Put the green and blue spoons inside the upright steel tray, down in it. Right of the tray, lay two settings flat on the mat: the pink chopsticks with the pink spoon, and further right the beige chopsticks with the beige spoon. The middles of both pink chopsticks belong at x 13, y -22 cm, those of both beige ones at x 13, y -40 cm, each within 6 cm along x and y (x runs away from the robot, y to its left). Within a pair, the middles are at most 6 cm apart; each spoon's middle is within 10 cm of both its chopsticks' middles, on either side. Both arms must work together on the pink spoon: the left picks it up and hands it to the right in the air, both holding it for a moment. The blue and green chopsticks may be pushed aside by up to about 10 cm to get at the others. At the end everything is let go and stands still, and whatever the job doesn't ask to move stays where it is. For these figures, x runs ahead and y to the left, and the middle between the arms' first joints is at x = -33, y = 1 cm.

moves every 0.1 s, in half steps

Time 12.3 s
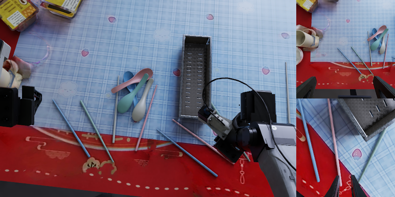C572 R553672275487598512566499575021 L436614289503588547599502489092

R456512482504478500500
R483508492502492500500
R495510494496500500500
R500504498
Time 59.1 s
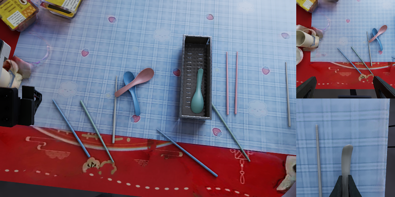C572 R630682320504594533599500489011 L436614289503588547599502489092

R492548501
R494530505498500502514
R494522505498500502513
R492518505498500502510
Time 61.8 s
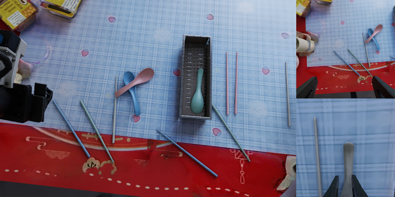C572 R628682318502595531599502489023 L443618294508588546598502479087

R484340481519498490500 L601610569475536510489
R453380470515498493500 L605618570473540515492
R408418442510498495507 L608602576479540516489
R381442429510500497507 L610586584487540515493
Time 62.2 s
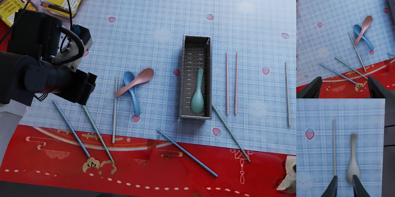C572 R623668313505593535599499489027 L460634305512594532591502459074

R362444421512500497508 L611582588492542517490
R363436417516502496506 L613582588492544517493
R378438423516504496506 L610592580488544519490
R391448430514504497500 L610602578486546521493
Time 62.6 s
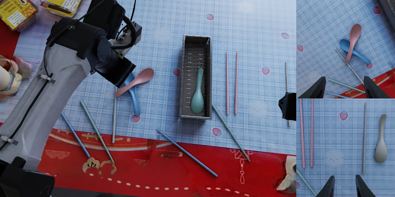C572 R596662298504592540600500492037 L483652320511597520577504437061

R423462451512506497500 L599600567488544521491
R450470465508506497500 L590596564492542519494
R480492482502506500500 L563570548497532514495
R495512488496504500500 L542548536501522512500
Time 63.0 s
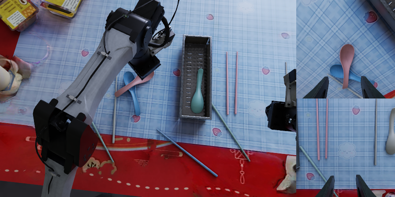C572 R587660293503591542600501491037 L497668329506599511563505423052

R499510492 L515534513499512510500
R500504496 L502532502497504508500
L498526496497500506500
L498524496497500506500
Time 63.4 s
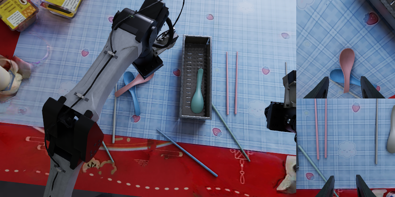C572 R587661293504591541599501490037 L498669330504599511561506421052

L498524496497500506500
L498524496496502504500
L498524496496502504500
L498522496496502504500
L500520496496500504500
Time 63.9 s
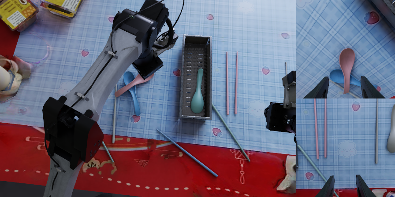C572 R587662293504591540599500490037 L498670330504599511561506421052

L500518496
L500518498
L500518498
L500518498
L500518498
L500518498
L500518498
L500518498
L500516498
L500512498
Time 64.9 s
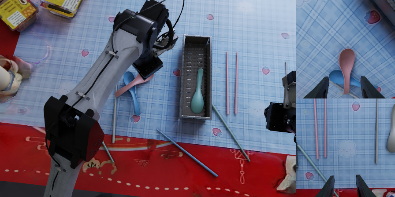C572 R587662293504591540599500490037 L498671330504599510561506421052

L500512498
L500512498
L500512498
L500512498
L500512498
L500512498
L500510498
L500510498
L500510498
L502524500
L504538500
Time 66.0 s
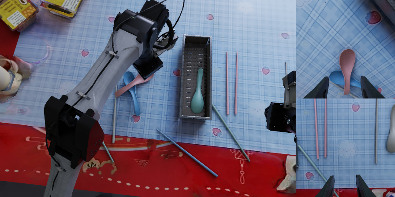C572 R587661293504591541599500490038 L498672331504599511561506421052

L504562498
L501576494494498505500
L497574492494498505500
L497570492496498504500
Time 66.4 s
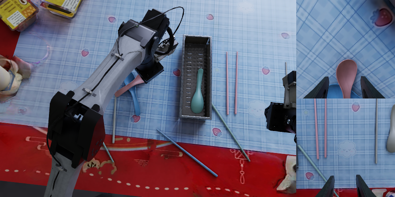C572 R587661293504591541599500490038 L499682331504599511561506421052

L495560492496498504500
L495552490496498504500
L497538492
L497530492
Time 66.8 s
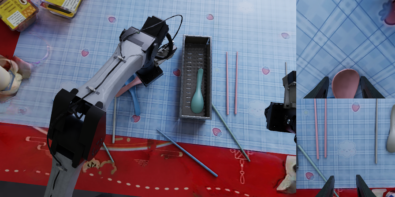C572 R587661293504591541599500490038 L499687331503599511561507421052

L502506502500498500460
L507486509504498498460
L505484510504498498463
L507480509506498497463
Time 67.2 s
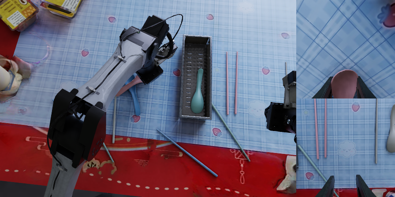C572 R587661293504591541599500490038 L499687332504599512561507421037

L500504498498498500463
L495526488494498505490
L500478498502498500490
L505428510510498495490
L505394506510498495490
L505364510513498493490
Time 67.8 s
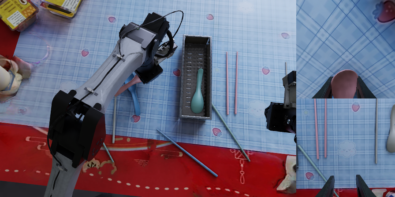C572 R587661293504591541599500490038 L498681330502600509561506421037

L502362504515498493490
L500366498515498493490
L500388500515498493490
L502410504515498493490
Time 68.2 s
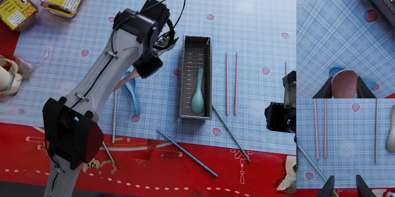C572 R587661293504591541599500490038 L498668329503599511561506421037

L500470498506498497490
L497516490494498503490
L495516490494498503490
L497512494
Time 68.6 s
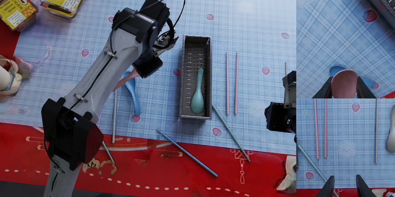C572 R587661293504591541599500490038 L498668329503599510561506421037

L497510494
L497510494
L497510494
L497510494
L500508496
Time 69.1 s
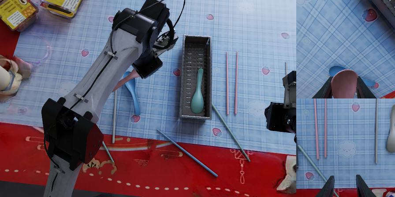C572 R587661293504591541599500490038 L498669329503599510562506422037

L500508496
L500506496
L500506496
L500506496
L500506496
L500506496
L500506496
L500506498
L500504498
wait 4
R482486496508500499500 L506464499508490495490
R461470492516498496500 L514424499513478491490
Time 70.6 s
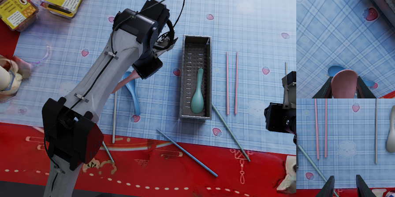C572 R586660292505590543600499490038 L498669328502600508564505423037

R412474478520496498500 L518432476507448491490
R375486472522494500500 L522442462505424491490
R348504462520494504500 L528446453505402489490
R344510461521498506500 L527442449505390487490
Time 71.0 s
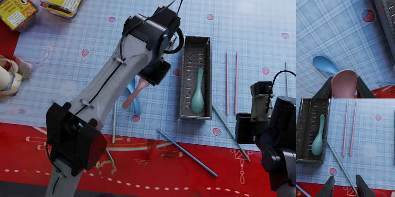C572 R562657288500582557600498502038 L502667320500600505586503449037

R347510458521504506505 L526438459509390487490
R352510460521508508505 L523438466511394487490
R358522461516512504500 L514444479511416487490
R362534463512514501500 L507448487511436489490
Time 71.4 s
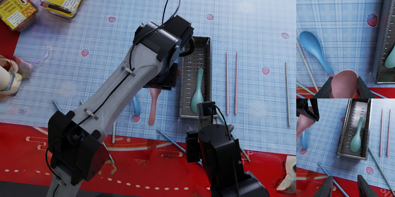C572 R530658280491574566599501514042 L507665314499600505600501493037

R373512476516518502500 L500472498508460495490
R381486491521520506500 L498494504504476500490
R420476504521522506500 L498492504504488500490
R447470513521522508500 L498492504504494500490
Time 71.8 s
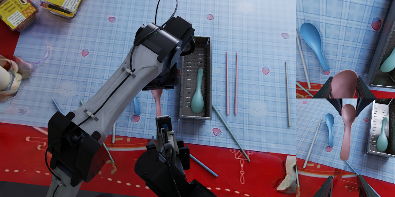C572 R509659275489570571599501514042 L507665314499600505600500506037

R489494509510520501500 L498492504
R512518501501516494500 L498492504
R514518503499512494500 L498490504
R512516503499508494500 L498490504
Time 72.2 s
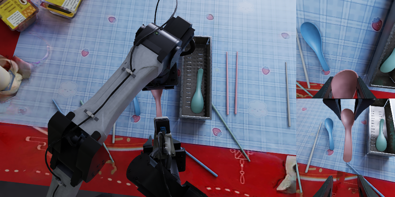C572 R508659276492567574600501509042 L507665314499600505600501507037

R510518501499506494500 L498490504
R510516501499504494500 L499490506
R508514501499504494500 L498490504
R506512503497504494500 L498490504
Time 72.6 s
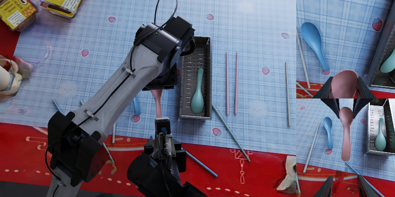C572 R509660275493567574600501509042 L507665314499600505600501507037

R506510503499504494500 L498490504
R506510503500504496500 L498492504
R506510503500504496500 L498490504
R506512503497504494500 L500490504
R506510503498504496500 L500492504
R506510503500504496500 L500490504
R504510504500504496500 L500492504
R506510503497504494500 L500492504
R506510503497504494500 L500490504
R505518514498502496500 L500490504
R504524524496500496500 L500490504
R495520555498500498500 L500492504
R489514579500502498500 L500492504
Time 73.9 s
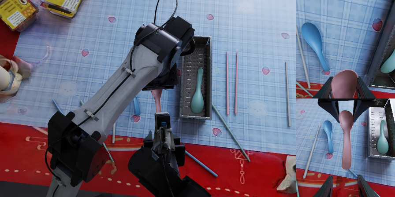C572 R508661279492566575600503508042 L507665314499600505600501507037

R488512584 L500492504
R486502582 L500492504
R492500561 L500492504
R492500545 L500492504
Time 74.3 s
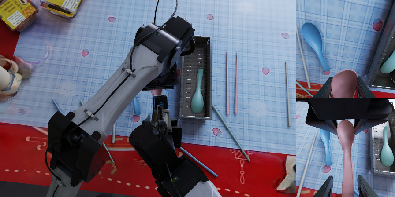C572 R507663291494566574600502506042 L507665314499600505600501507037

R500514518498498496500 L500492504
R508528501495502492500 L500492504
R510528497495502492460 L500492504
R512528497495504492460 L500492504
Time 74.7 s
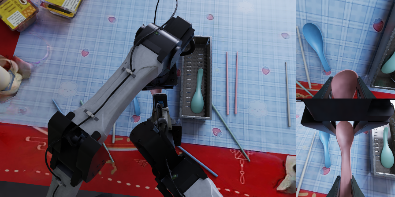C572 R508664292495566575600501506016 L506665314498600506600502507037

R510524499495504492483 L502492502
R504522498493500495486 L502492502
R504522498493500495486 L502492502
R502522498493500495486 L502492502
R502522498493500495490 L502492502
R502522498493498495490 L502492502
R502522498493498495490 L502492502
R502522498493498495490 L502492502
R502522498493498495490 L502492502
R502522498493498495490 L502492502
R502522498493498495490 L502492502
R502522498493498495490 L502492502
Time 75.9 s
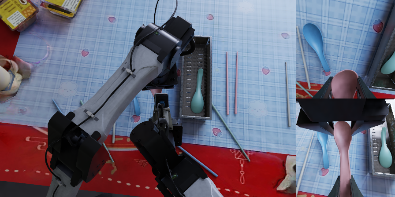C572 R509664292496566575600501504014 L506665314498600506600501508037

R502522498493498495490 L502492500
R502520498493498495490 L502492498
R502518496494498497490 L500494498
R502518496494498497490 L500492498
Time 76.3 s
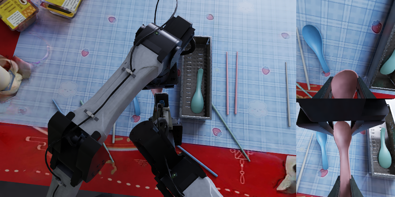C572 R509664292497565576600500504014 L507665315499600507600501507037

R499518494494498497490 L500492496
R499518494494498497490 L500492496
R501518494494498497490 L500494496
R502518496494498497490 L500494496
R502518496494498497490 L500494496
R501518494494498497490 L500494496
R501518494494498497490 L500494496
R501518494494498497490 L502480502504500498522
R501518494494498497490 L507468505506500495522
R501518494494498497490 L507472505506500495519
R502496502 L504486502
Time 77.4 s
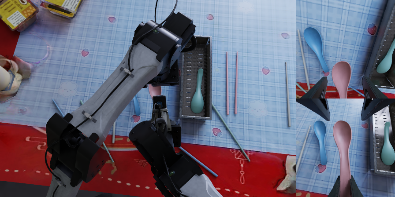C572 R508668291497570572600498506014 L507662316500600509600499507057

R501484506 L498478504504502500500
R501484506504502504490 L497462510508504501500
R523470512509502505490 L482424520518502498500
R544454520511500509490 L464402527526498498500
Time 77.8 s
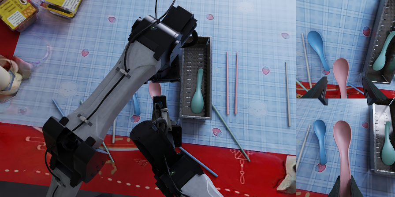C572 R509669291496570571600498507014 L508657317502599513600497505057

R594452533513504509490 L420424508524498502500
R627452546515506507490 L381446495521496506500
R651466548512506503490 L339464475517496510500
R657474545510502499490 L326476468515496513500
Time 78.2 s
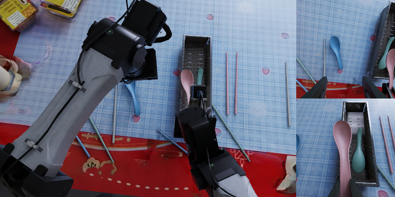C572 R534665298502568574600501497014 L490644315504596527600494506057

R654472558510498499490 L328480462513500511500
R651468570512496497490 L336476461513504507500
R651468570512494497490 L340474461515506507500
R653464570512494497490 L342476461513508507500
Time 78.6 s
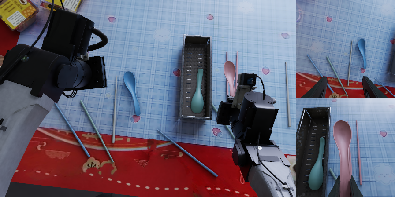C572 R565667306508569572599500489014 L462637310501592538599495509057

R637468563514492497490 L344478461513508507500
R618476559516492496490 L348480462513510507500
R569528534510490497490 L366486467511512507500
R537574511504492500490 L385488471509514505500
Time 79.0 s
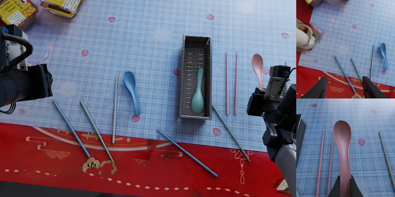C572 R584671313509566575599499488014 L434630304496587548599498512057

R506590501498494502490 L422484485509516505500
R495596494494500503490 L449476497510514503500
R498558500 L482516504496512500500
R500530504 L495550507484506498500
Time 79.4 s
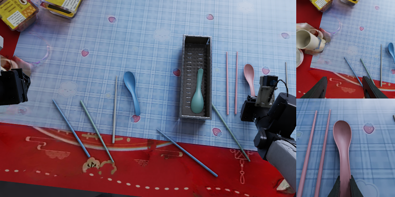C572 R584686312507568573600500490014 L425627302496586551600501507057

R505510506504504500514 L501550506484502498500
R502510502502504500513 L501546506485500495500
R502506500500504500510 L500536502488500497500
L500532502490500497500
